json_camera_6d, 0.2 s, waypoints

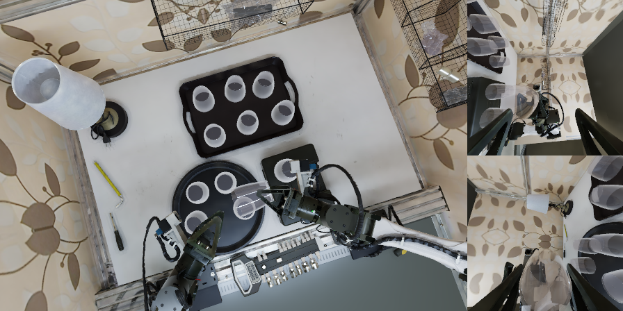R 75 94 698, -94 -32 13, 13 1 99, 64. L -38 152 649, 52 -85 3, -2 -5 -100, 95. Camera 974, 0 -11 -99
{"right": {"position": [0.075, 0.094, 0.698], "rotation": [0.321, -0.947, -0.030, 0.135, 0.014, 0.991], "gripper": 0.064}, "left": {"position": [-0.038, 0.152, 0.649], "rotation": [-0.853, -0.519, 0.045, -0.022, -0.049, -0.999], "gripper": 0.095}}

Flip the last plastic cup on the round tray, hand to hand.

{"right": {"position": [0.027, 0.179, 0.736], "rotation": [-0.129, -0.827, -0.547, 0.478, -0.535, 0.697], "gripper": 0.024}, "left": {"position": [-0.089, 0.166, 0.647], "rotation": [-0.828, -0.557, 0.062, 0.022, -0.142, -0.990], "gripper": 0.095}}
